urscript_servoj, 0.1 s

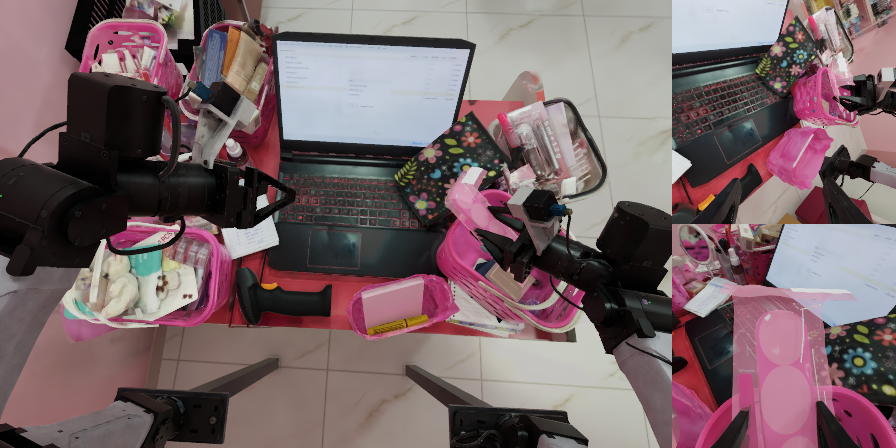R joints -8 76 46 -16 -51 -36, 340 -225 180, 55 70 -45, 77 -63 -5, 44. L joints -19 92 100 -63 35 -13, 332 91 306, 26 -69 -67, -39 -71 58, 60. Camera 170 -7 735, 28 3 -96, 4 -100 -2
servoj([-0.1418, 1.3200, 0.8038, -0.2794, -0.8851, -0.6224]) # right
rq_move(136) # right
servoj([-0.3339, 1.6010, 1.7439, -1.0971, 0.6104, -0.2316]) # left
rq_move(92) # left

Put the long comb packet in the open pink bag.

servoj([-0.0546, 1.2140, 0.8060, -0.0997, -0.7554, -0.3591]) # right
rq_move(152) # right
servoj([-0.3867, 1.6601, 1.7712, -0.9547, 0.7123, -0.3004]) # left
rq_move(111) # left
